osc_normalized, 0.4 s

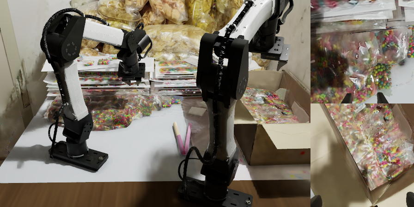R 275 -277 319, 48 -2 -88, -2 -100 2, 94. L 348 195 141, 47 16 -87, 35 -94 2, 28. Camera -629 -319 642, 81 35 -48, 40 -92 0

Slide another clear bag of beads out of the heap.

[0.000, 0.000, 0.000, 0.000, 0.000, 0.000, -1.00, -0.030, -0.136, -0.318, -0.008, 0.140, 0.013, 0.84]
